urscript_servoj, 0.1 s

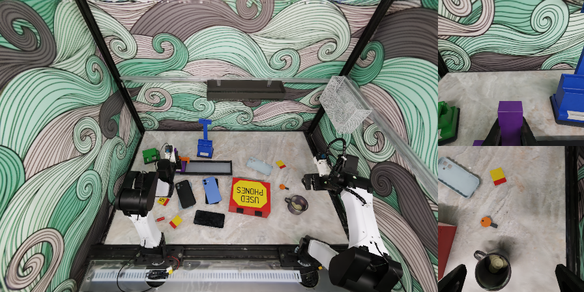R joints -20 64 58 -54 -11 -21, 266 -367 189, 52 2 -85, 6 -100 1, 93. L joints -1 106 33 63 -1 1, 462 294 124, 99 -1 -17, -1 -100 -1, 20. Camera -120 60 894, 64 0 -77, 0 -100 1
servoj([-0.3473, 1.1230, 1.0105, -0.9511, -0.1981, -0.3629]) # right
rq_move(0) # right
servoj([-0.0247, 1.8546, 0.5837, 1.1008, -0.0248, 0.0093]) # left
rq_move(200) # left

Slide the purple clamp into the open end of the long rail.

servoj([-0.0221, 1.8500, 0.5862, 1.0808, -0.0224, -0.0002]) # left
rq_move(165) # left
